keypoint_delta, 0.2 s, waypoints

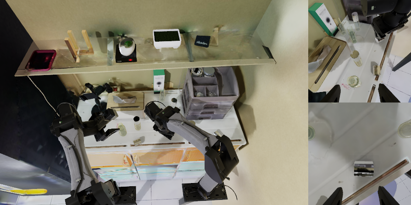R 65 826 366, 14 96 25, 83 3 -56, 54. L -172 679 332, 67 59 46, 46 15 -87, 58. Camera 903, 0 84 55, 100 0 0

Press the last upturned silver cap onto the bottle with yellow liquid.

R501513500519499503510494505 L506492491507492502503485509
